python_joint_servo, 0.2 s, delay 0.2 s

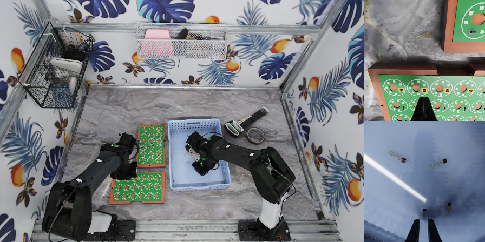R joints 42 109 70 -50 0 2, 253 -74 25, 1 2 -100, 65 -76 -1, 12. L joints -14 80 46 -55 0 -15, 210 254 55, 1 1 -100, 2 -100 0, 2. Camera -110 43 981, 55 -2 -84, 0 -100 2
right.servo_j([0.737, 1.894, 1.227, -0.870, 0.006, 0.033])
right.gripper.move(0.012)
left.servo_j([-0.246, 1.392, 0.806, -0.957, -0.004, -0.266])
left.gripper.move(0.002)

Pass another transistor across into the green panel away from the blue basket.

right.servo_j([0.735, 1.917, 1.234, -0.871, 0.006, 0.033])
left.servo_j([-0.246, 1.387, 0.795, -0.953, -0.002, -0.267])
left.gripper.move(0.000)
